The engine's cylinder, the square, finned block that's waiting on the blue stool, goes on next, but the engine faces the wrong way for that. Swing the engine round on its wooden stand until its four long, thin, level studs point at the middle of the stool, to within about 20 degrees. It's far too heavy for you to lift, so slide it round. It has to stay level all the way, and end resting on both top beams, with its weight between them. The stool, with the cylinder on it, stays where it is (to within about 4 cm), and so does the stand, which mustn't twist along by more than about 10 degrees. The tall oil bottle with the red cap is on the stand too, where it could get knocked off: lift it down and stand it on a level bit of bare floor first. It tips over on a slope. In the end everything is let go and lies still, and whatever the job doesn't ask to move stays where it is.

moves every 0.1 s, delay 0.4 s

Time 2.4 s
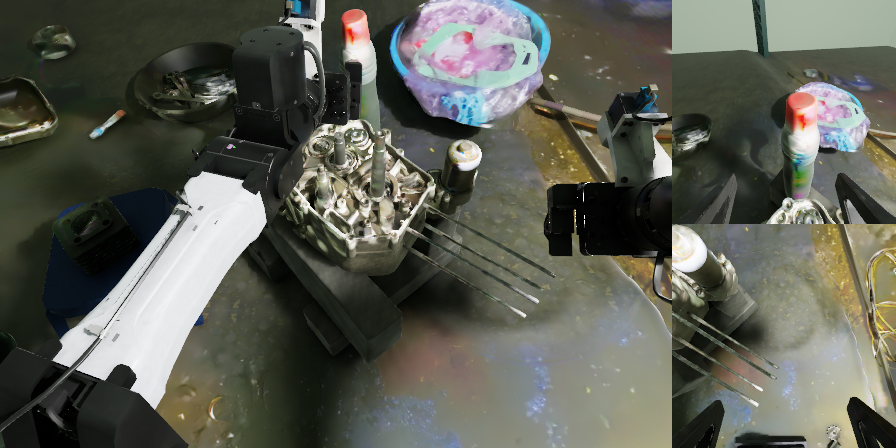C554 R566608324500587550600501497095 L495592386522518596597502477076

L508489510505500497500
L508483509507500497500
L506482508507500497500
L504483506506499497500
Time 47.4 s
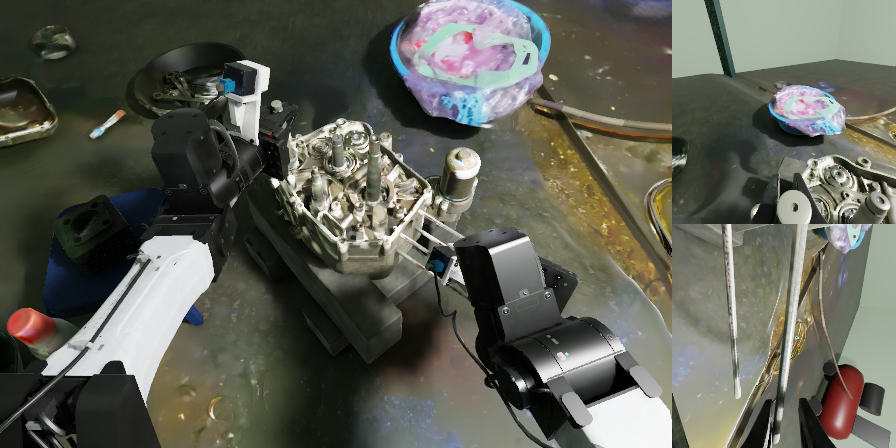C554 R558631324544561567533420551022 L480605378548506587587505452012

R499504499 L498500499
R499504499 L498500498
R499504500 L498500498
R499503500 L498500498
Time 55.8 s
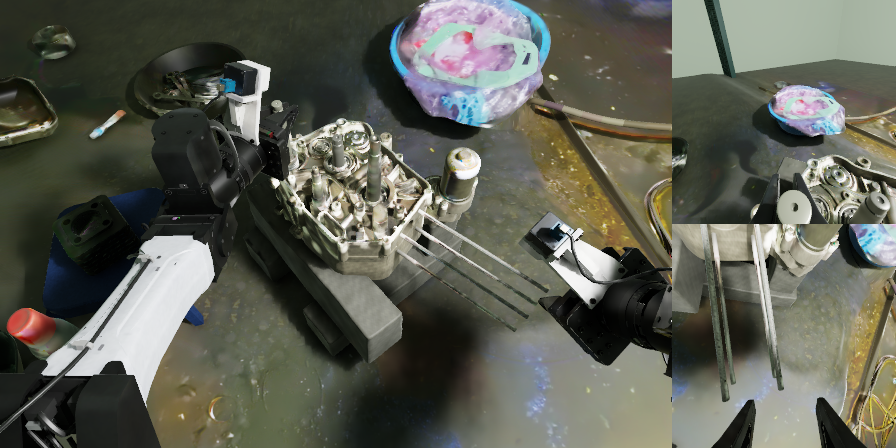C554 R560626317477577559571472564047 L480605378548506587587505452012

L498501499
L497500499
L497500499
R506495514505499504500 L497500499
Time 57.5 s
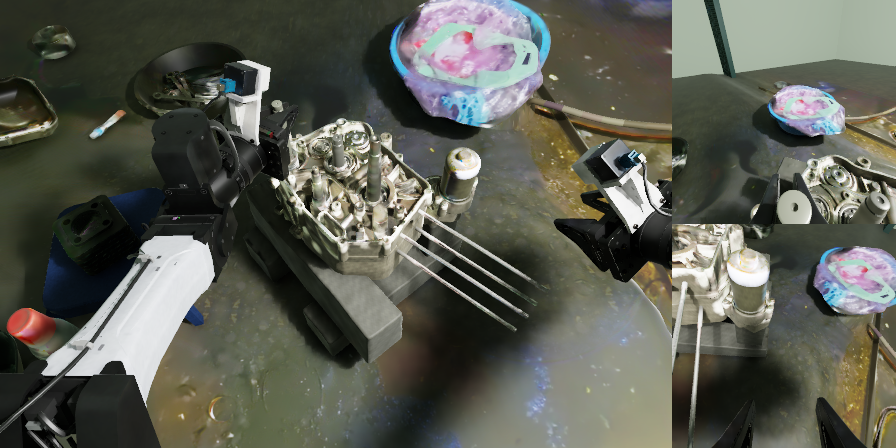C554 R569622344453552572575480563047 L480605378548506587587505452012

R492506527496496516500 L497501499
R492512529493495518500 L497500499
R491513530492495520500 L497500499
R492507525494496516500 L497500499
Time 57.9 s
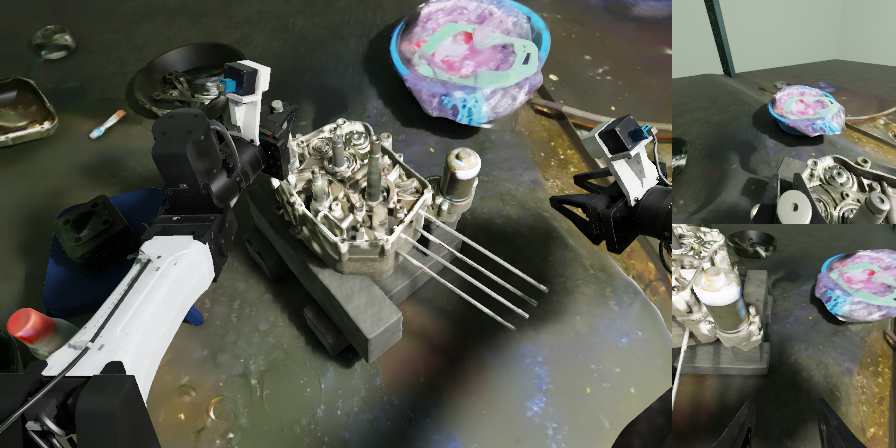C554 R570624353444547569575493566047 L480605378548506587587505452012

R490512523492496518500 L497501499
R490510521492496517500 L497501499
R492509524493495517500 L497501499
R492509516493496514500 L497500499
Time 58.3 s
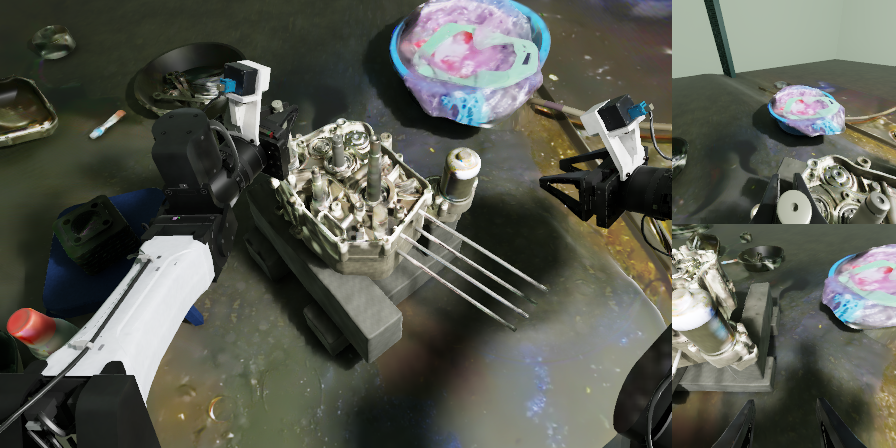C554 R569628363435541563572508569047 L480605378548506587587505452012

R491509511493497513500 L497500499
R491506509494497512500 L497501499
R491506511494497511500 L497500499
R492508511494497510500 L497500499
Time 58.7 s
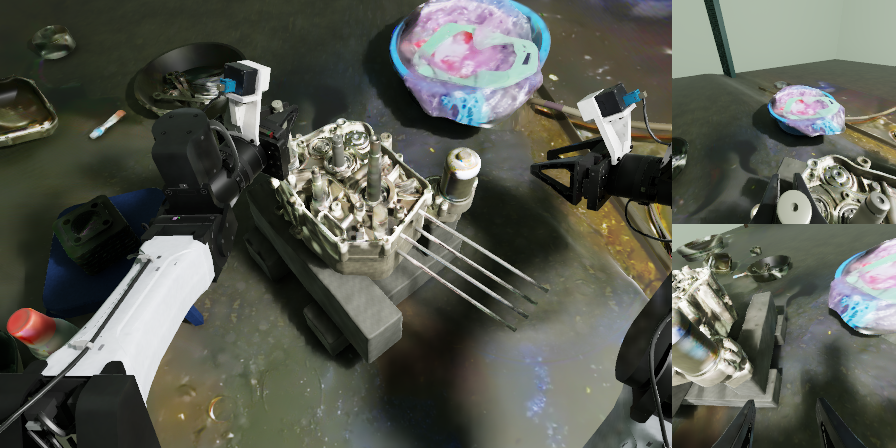C554 R568631372427535558567522571047 L480605378548506587587506452012

R492509509494497510500 L497501499
R492508508494497509500 L497500499
R492507507494497509500 L497501499
R492507507494498508500 L497501499
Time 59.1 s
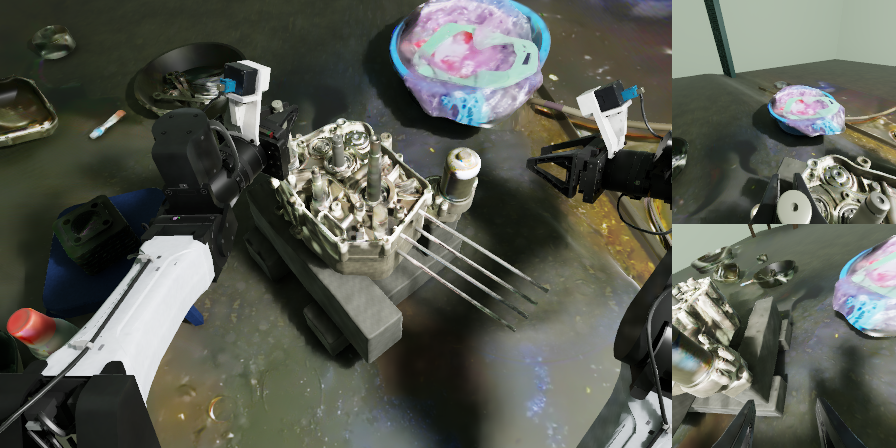C554 R568632375423531556564529571047 L480605378548506587587506452012

R492507505495498507500 L497500499
R492507502496498506500 L497500499
R493506501496499505500 L497501499
R494505501496499504500 L497500499
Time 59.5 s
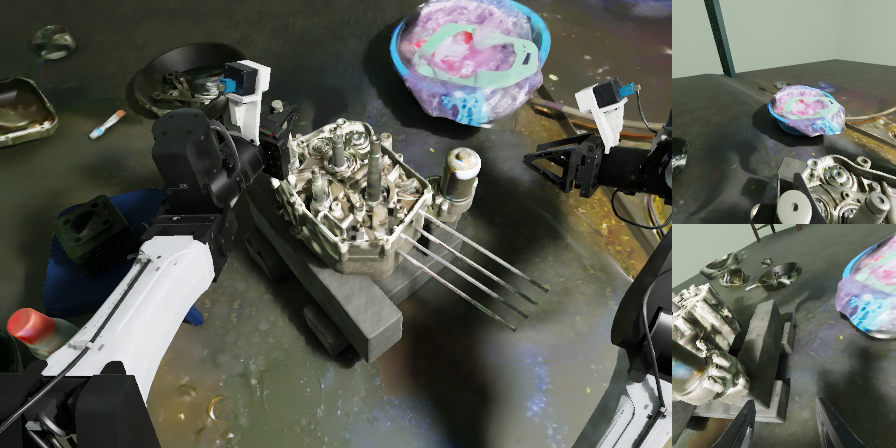C554 R567633378421528554561534572047 L480605378548506587587506452012

R494505501497499504500 L497501499
R494505501497499503500 L498501499
R495505501497499503500 L497501499
R497505500498499502500 L497500499
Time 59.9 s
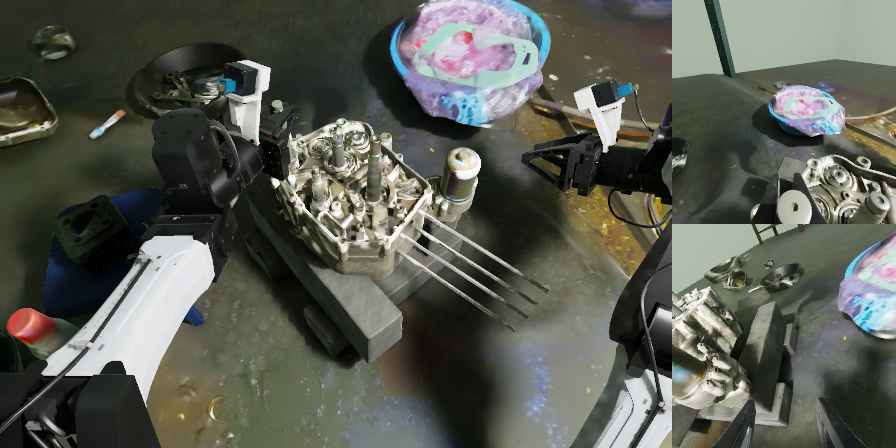C554 R567634378420527553560536571047 L480605378548506587587506452012

R499504500 L497500499
L497500499
L497500499
L497501499
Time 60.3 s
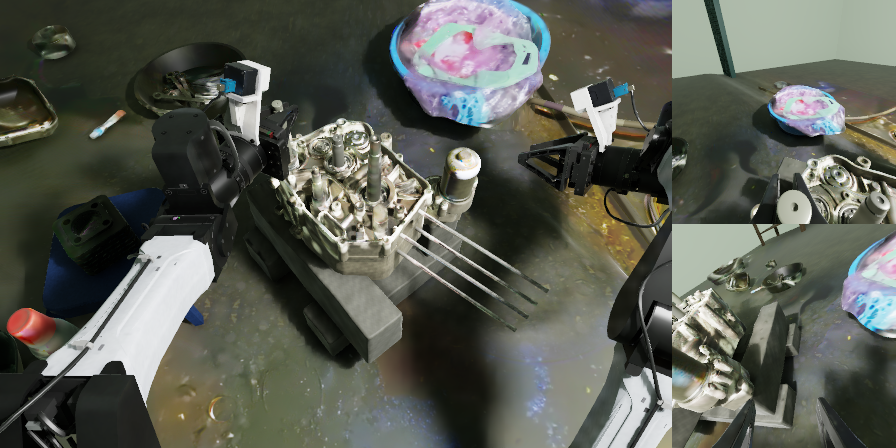C554 R565635379419526552558540571047 L480605378548506587587506452012

L497501499
L497501499
L497501499
L497501499
L497500499
L497501499
R506491489503502494487 L497500499499500500531
R512483478506504489487 L497501499499500500531
R513479473506505487492 L495500500502499503523
R517472467508507483500 L486500507507494509500
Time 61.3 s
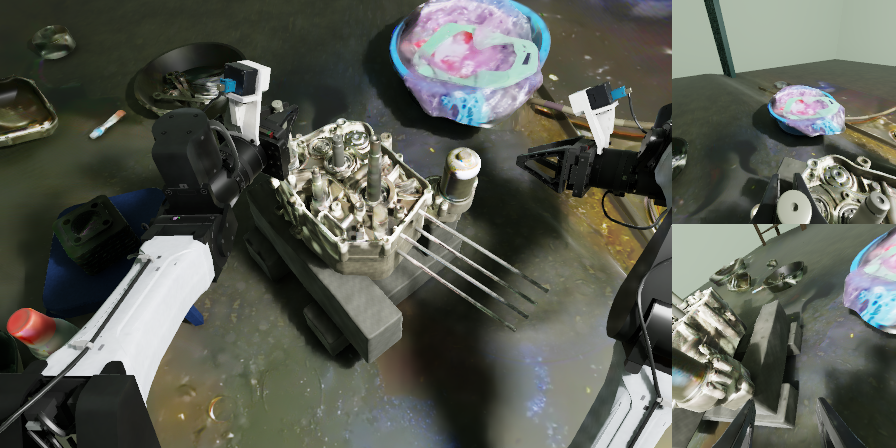C554 R565635379418526552558541571047 L480605378548506587587506451012

R518470465509508481500 L486500507508494511500
R515478468507507482500 L486500507508494512500
R512481467506507480500 L487500507508494512500
R509483466506508478500 L489500506508494511500
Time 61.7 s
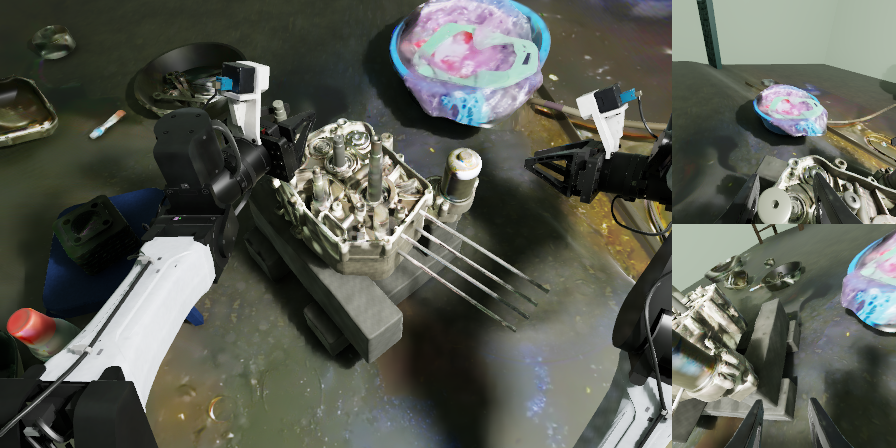C554 R568630373422528556562533571036 L483605376554507584584492447042

R501485463506509475500 L485499498508495510500
R497484463507509473500 L481497489507495509500
R496483467507509471500 L477495481507496507500
R497484470508510471500 L477490477507497506500
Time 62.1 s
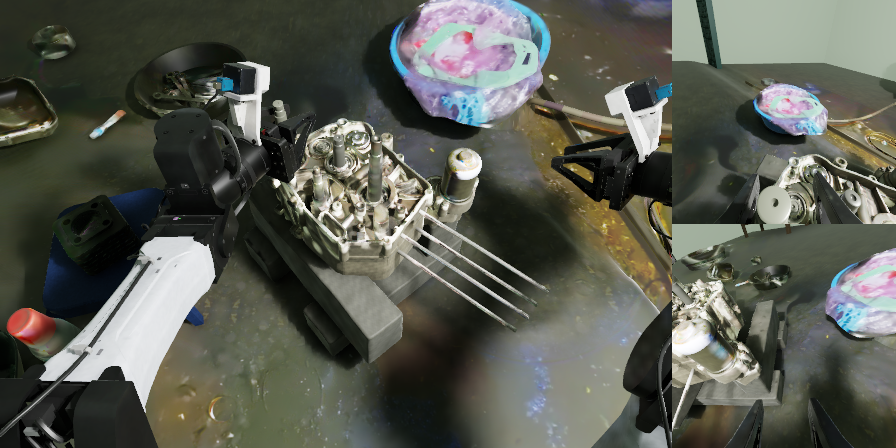C554 R572622364431535563571516569036 L483605376554508584584494447042

R499488472507510472500 L474497475506501505500
R499490472506511473500 L470506475504503504500
R502493482505509478500 L476509482503504504500
R501494482504509479500 L477511483503507503500
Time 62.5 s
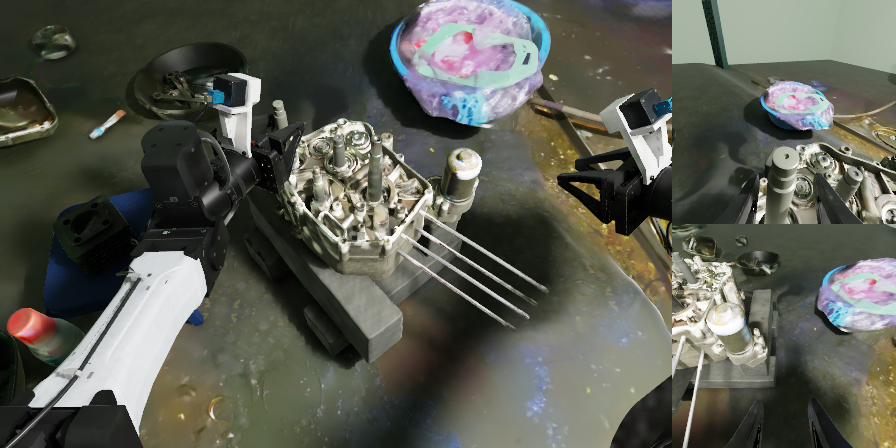C554 R569615351444544570576494564036 L478606370550507586586498450042

R502495481504509479500 L477510483504509502500
R502497483503508481500 L478508484505508502500
R498496479503508479500 L483515486507509502500
R495499477502509477500 L490521489508511502500
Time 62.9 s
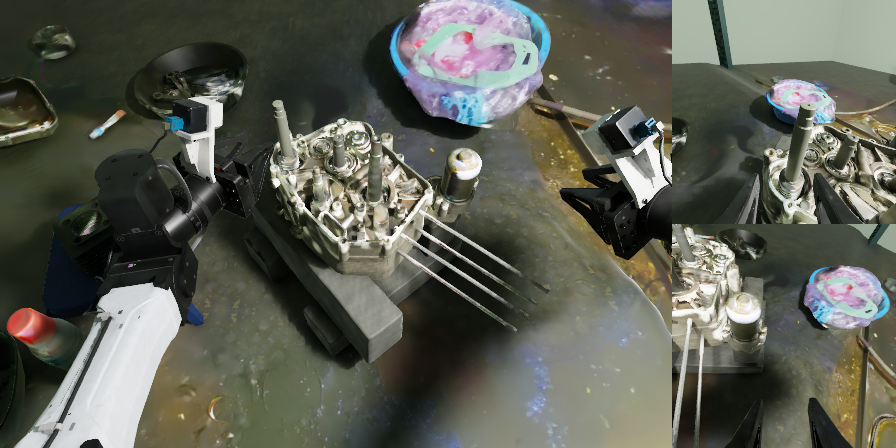C554 R567611343458549577577474558036 L469609364552508585586495449042

R496503481500508481500 L494520493508509502500
R496503479500509480500 L496527498507507502500
R497506478498510479500 L501528500510506502500
R498510480497510481500 L501524502510505503500
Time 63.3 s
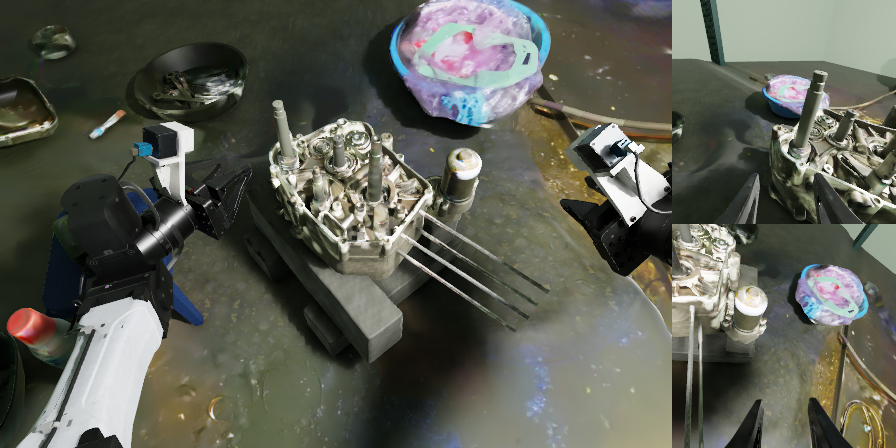C554 R565609337468552580574461555036 L462614359556507582583493444042

R499508477498511480500 L499528503510503502500
R500508475498513478500 L498526504512503503500
R502509478498512481500 L498522503512502503500
R502507475498514479500 L499524504511502503500
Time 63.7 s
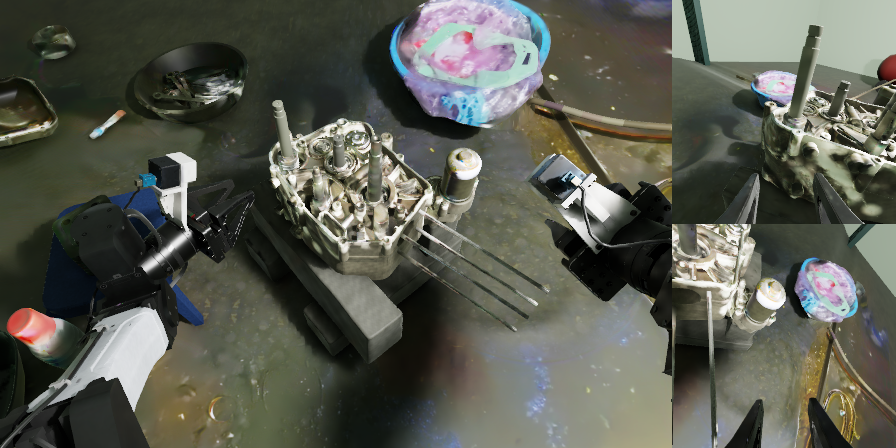C554 R557608330480556581565446553036 L461627357563505577577489437042

R504506474498517478500 L501521505512501504500
R499507469499517475500 L503522507511500504500
R503507467500520474500 L505524507509500504500
R514517471503526473500 L503512505509499505500
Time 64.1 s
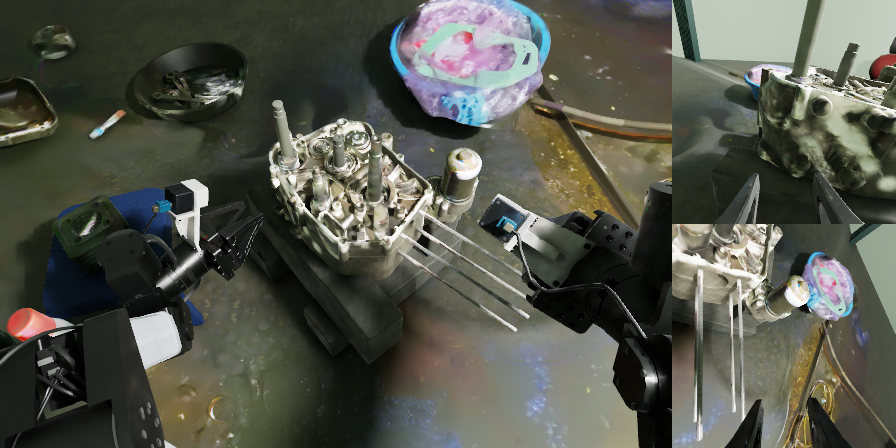C554 R552608322493558581554434552036 L462638358566501575575489434042

R522525476508530473500 L501503504508498505500
R530530485512531477500 L499497503508497504500
R532525492515528481500 L498499503506497504500
R530514498518524487500 L499500503505498504500
